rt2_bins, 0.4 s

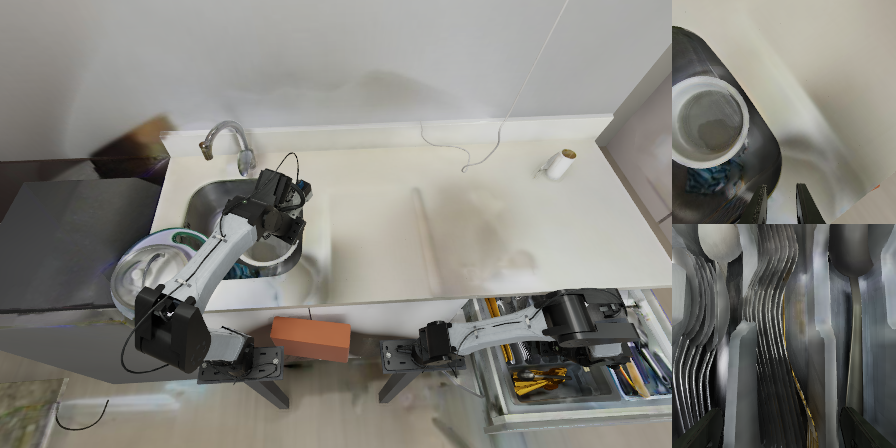R 60 -611 81, 49 -1 -87, 1 -100 1, 75. L 290 80 366, 39 -29 -87, -58 -81 0, 20. Camera -196 -1 1122, 55 -3 -84, -5 -100 0

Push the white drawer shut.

0 107 122 170 132 130 122 49 128 128 128 128 128 128 198
